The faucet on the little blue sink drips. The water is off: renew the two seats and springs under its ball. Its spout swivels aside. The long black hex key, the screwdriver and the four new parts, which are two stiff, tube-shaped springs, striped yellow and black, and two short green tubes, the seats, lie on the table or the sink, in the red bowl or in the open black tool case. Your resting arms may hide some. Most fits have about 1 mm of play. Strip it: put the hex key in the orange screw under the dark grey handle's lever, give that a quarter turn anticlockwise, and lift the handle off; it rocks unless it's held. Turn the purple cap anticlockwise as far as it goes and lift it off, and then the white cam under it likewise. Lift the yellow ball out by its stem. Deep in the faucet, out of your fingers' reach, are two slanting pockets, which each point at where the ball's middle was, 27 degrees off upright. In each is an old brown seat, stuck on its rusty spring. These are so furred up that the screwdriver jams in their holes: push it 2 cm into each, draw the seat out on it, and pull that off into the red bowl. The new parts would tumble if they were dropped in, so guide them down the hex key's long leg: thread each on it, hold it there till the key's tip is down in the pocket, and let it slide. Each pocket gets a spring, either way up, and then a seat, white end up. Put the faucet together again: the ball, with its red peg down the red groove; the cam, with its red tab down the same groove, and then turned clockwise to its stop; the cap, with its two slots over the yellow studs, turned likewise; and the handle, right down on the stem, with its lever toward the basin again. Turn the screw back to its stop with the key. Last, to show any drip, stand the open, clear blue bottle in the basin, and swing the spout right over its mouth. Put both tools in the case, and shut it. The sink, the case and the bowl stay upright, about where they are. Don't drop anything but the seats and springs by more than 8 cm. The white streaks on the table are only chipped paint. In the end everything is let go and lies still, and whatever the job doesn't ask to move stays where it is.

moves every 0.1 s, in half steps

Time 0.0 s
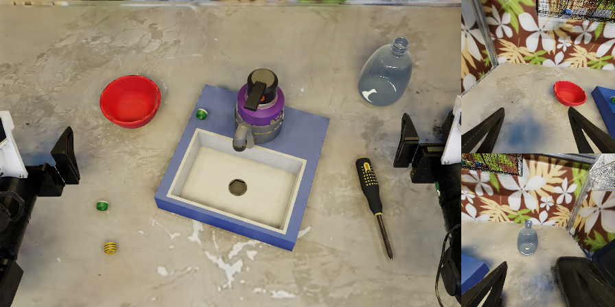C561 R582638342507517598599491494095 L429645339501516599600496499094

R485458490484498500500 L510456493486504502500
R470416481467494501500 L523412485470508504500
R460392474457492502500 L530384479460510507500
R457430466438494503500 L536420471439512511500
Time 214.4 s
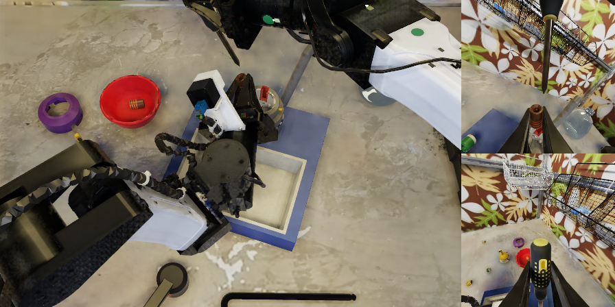C561 R491598361419535547547491588027 L508637357509491599588455488017

R490526507493500496490 L503508495
R490528507493502496490 L501508498
R491524507493502496490 L499508498
R495512504 L498506501
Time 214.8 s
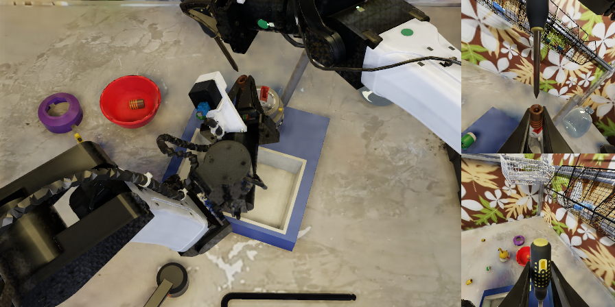C561 R490602362420538546547493588027 L508637357509491599589455488017

L498506501
R500492500 L500504500
R500494500
hold
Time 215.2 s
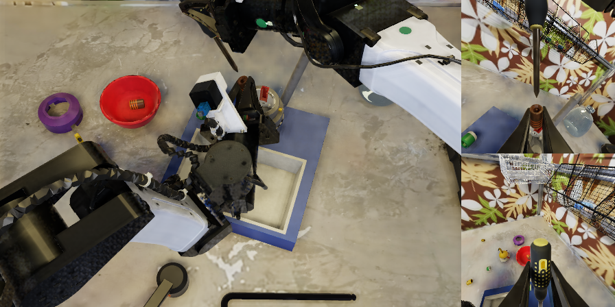C561 R490602362420538546547493588027 L508638357509492599589456488017

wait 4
L490502472497500503490
L482504443495502505490
L480500427495502504490
L460474459488506508490
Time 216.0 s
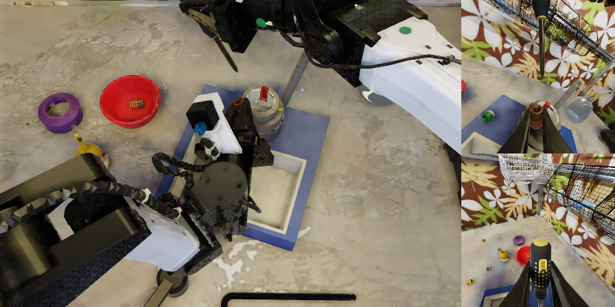C561 R490602362420538546547494588027 L506642349512497599591461488017

L439468498479508514490
L425458527474512518490
L420462541468516519490
L429488534463522525490
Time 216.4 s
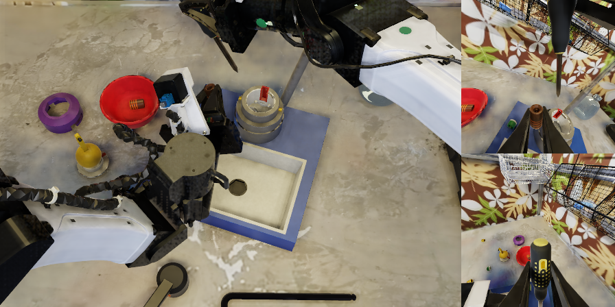C561 R490602362420538546547494588027 L494635352514509599594467490017

L439512525457526531490
L441528520453528534490
L441528520453528534490
L442518522457528533490
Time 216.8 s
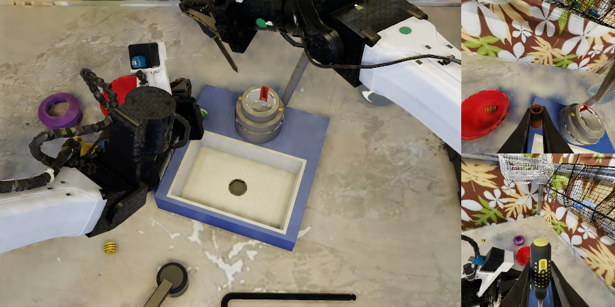C561 R490602362420538546547494588027 L483640357520534592597480487017

L442510522460530530490
L441512520462530529490
L439516519462530529490
L445518517466528526490
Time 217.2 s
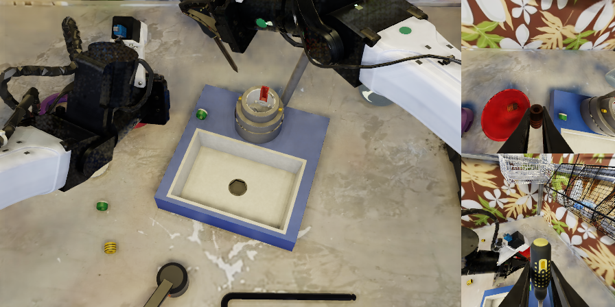C561 R490602362420538546547494588027 L472643362522555581597490480017

L452520513469526523490
L461528509472524520490
L475522501479518514490
L478510504485516513490
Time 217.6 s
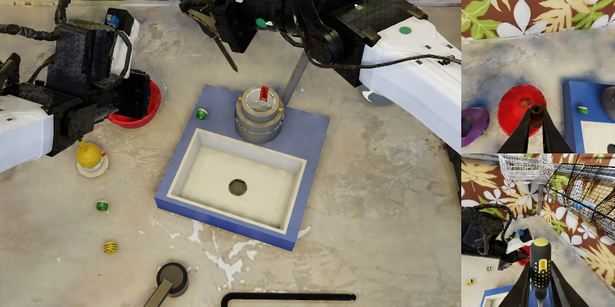C561 R490602362420538546547494588027 L465649364522568570596496473017

L480498510490512509490
L478492517494510508490
L477490515496508507490
L479492514495508505490
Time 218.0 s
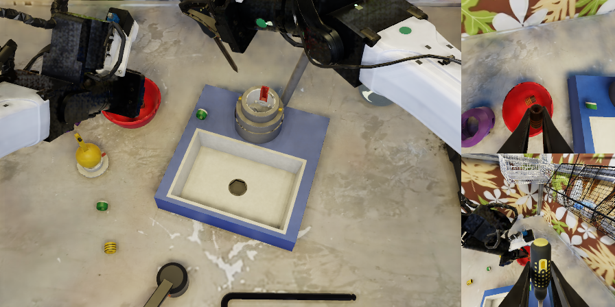C561 R490602362420538546547494588027 L462651365522573564595499469017

L481490514495508505490
L480490516497506505490
L481490516497506505490
L485486513
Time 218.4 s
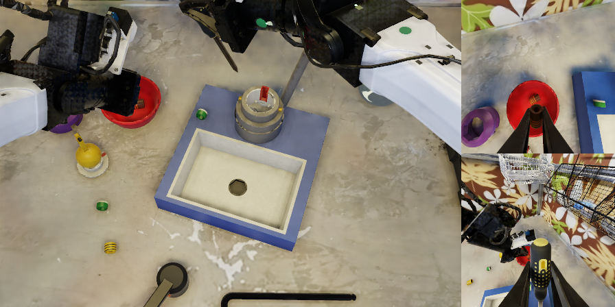C561 R490602362420538546547493588027 L460652366521577560594501466017

L491482513
L493480510
L495478512
L494478514
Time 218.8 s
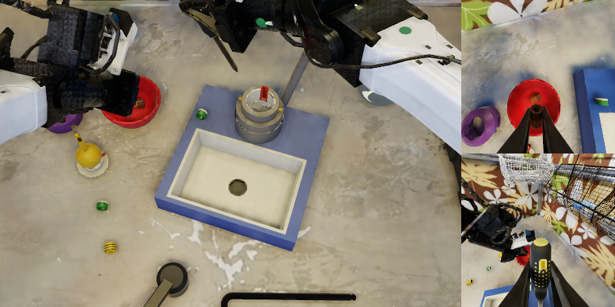C561 R490601362420538546547493588027 L460653365521578559594501465017

L494476514505500496490
L495480514
L498486507
L501492502
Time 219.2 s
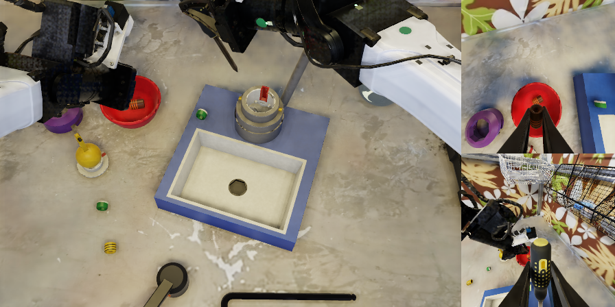C561 R490601362420538546547493588027 L459650367522577561594501465017

L500494500
L500496500
L500496500
L500496500
L500496500
L498496501
L500496500
L500496500
L500496500
L500496500
L500496500
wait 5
L510510497
L517524495
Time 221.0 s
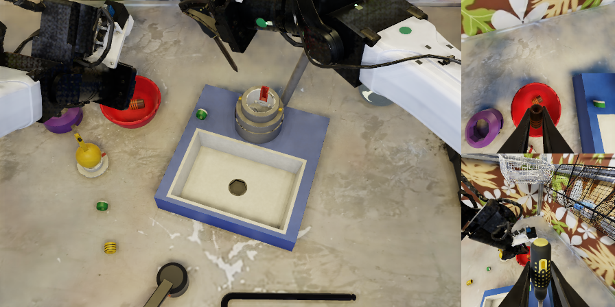C561 R490601362420538546547493588027 L459650367522576561594501465017

L517526495
L517538493
L519544493
L519548493
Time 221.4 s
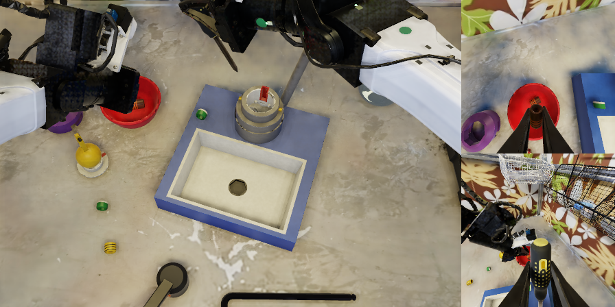C561 R490601362420538546547493588027 L461652367523575562594501465017

L515544494
L513546496
L513550494
L514556492
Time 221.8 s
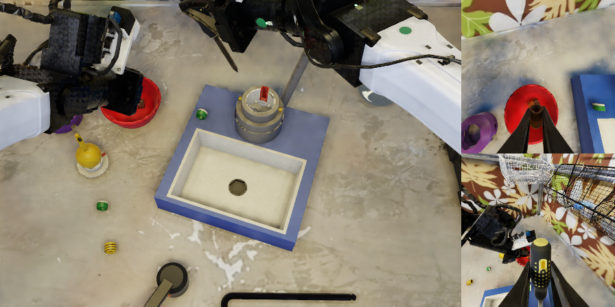C561 R490601362420538546547493588027 L462652367523574563594501465017

L516560489492500502490
L514558490492500502490
L512552492494500502490
L509546493
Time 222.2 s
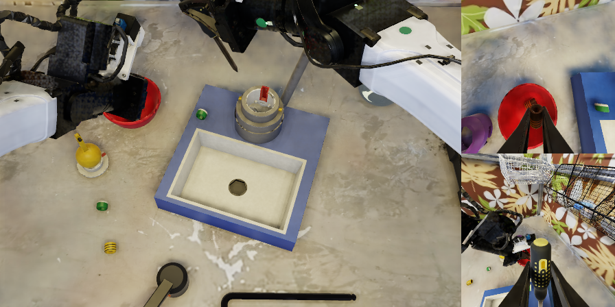C561 R490601362420538546547493588027 L463655366523574563593501464017

L509542493494500502490
L506540492494500502490
L506542492492498502490
L506542490492498502490
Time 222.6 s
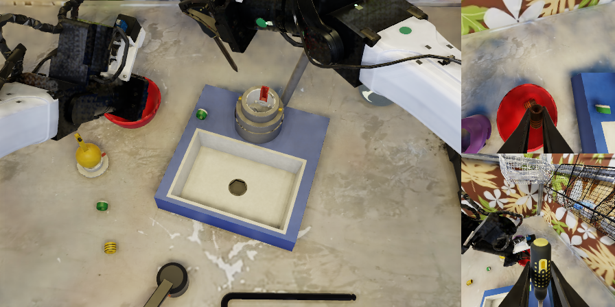C561 R490601362420538546547493588027 L463656367523574563593501464017

L506536490492500502490
L502522493
L500506500
hold
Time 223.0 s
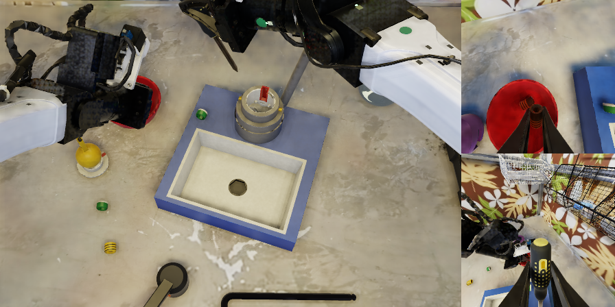C561 R490601362420538546547493588027 L464660365523576561593501464017

hold
hold
hold
R527512499496506495490 L500500500500500500514
R555524497492514488490 L500500500500500500513
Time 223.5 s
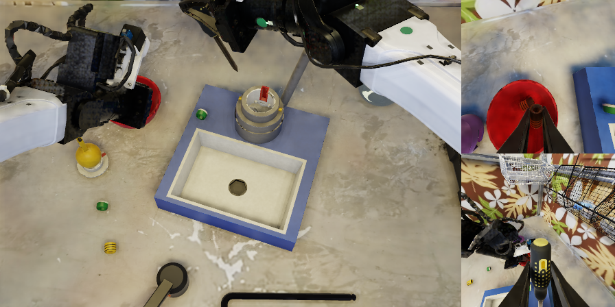C561 R490601361420538546548493588027 L464660366523576561593501464023

R582538496487520483490 L500500500500500500511
R575542502487520483490
R580556505484522480490
R582570502481524476490
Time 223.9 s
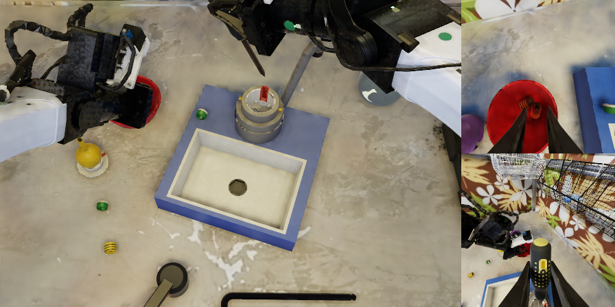C561 R500601360426543551554493584027 L464660366523576561593501464029

R592578495478526473490
R600576495478528473490 L500482500
R604572494480528472490 L500464500
R604572492479528470490 L500446500
